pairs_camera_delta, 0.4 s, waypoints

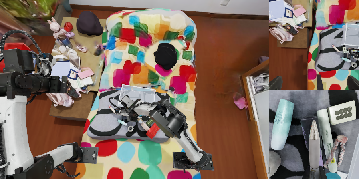R -24 187 976, -16 39 91, 13 -90 41, 11. L -330 -25 596, 2 -5 100, 100 6 -1, 94. Camera 1016, 1 -41 -91

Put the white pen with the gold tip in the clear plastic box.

R: position x=+15 y=-91 z=-56 rotation rx=+9.9 ry=+2.7 rz=-1.6 grip=-11 | L: position x=+0 y=+0 z=+0
